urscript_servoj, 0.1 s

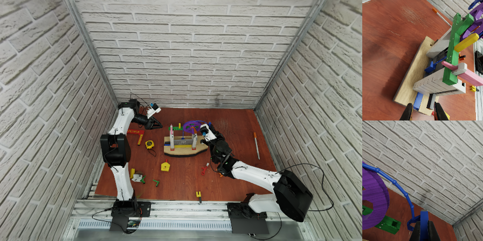R joints 44 78 37 42 40 -39, 361 -114 267, 100 6 1, 4 -79 61, 9. L joints 2 119 109 -78 58 55, 413 177 205, 5 -84 -53, -82 -34 46, 25. Camera -107 56 915, 62 -1 -79, 1 -100 2
servoj([0.7635, 1.3611, 0.6446, 0.7396, 0.7024, -0.6732]) # right
rq_move(229) # right
servoj([0.0398, 2.0780, 1.9078, -1.3558, 1.0063, 0.9537]) # left
rq_move(185) # left

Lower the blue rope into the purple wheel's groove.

servoj([0.7916, 1.4718, 0.6049, 0.8879, 0.7321, -0.5425]) # right
rq_move(255) # right
